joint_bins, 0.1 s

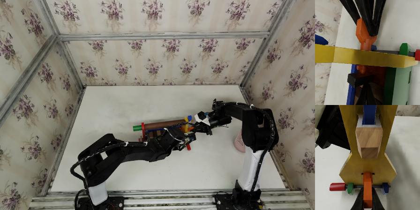R joints 1 118 75 -58 -66 -102, 331 -137 93, -11 91 -40, 99 12 1, 10. L joints -58 102 55 8 -25 40, 306 -45 91, 74 -35 -58, -67 -24 -70, 0. Camera -149 59 875, 64 -2 -77, -2 -100 0

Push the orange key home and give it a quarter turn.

128 128 129 127 129 127 9 128 128 127 129 130 129 0
